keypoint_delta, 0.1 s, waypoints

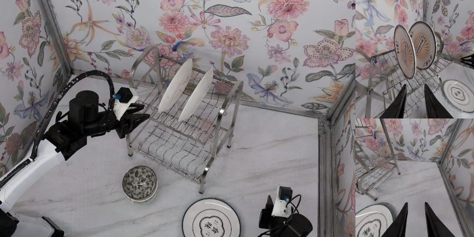R 293 1018 446, 13 38 92, 99 1 -14, 32. L -102 830 637, 85 25 47, 46 7 -88, 34. Camera 1204, 0 80 59, 100 0 0

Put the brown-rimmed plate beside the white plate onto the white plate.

R501500500494501500503500500 L505488501502496502495494509
